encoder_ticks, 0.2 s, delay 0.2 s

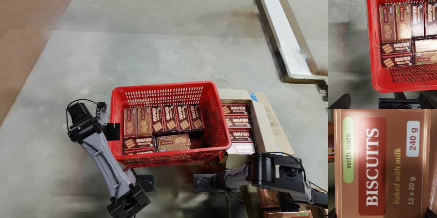R joints -104 95 45 -26 -2 -16, -62 -497 540, 0 -24 -97, -100 -4 1, 77. L joints 35 61 70 -80 13 32, 182 288 764, 37 0 -93, 2 -100 1, 91. Camera -104 46 1480, 48 0 -88, -1 -100 0
863,3128,2559,1757,2021,1862,77,2443,2737,2843,1132,2192,2412,91

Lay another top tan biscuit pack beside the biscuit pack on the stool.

857,3132,2542,1828,1998,1864,72,2443,2737,2843,1132,2192,2412,92
